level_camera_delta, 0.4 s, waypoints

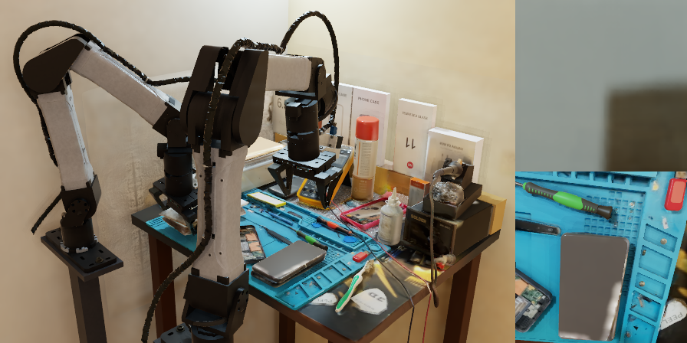R 91 441 963, 9 99 11, 78 0 -62, 85. L -169 554 1092, -6 96 29, 72 24 -65, 92. Camera 592, 0 38 93, 100 0 0

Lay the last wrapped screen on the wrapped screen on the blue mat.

R500500500500500500499 L501480493500500500501
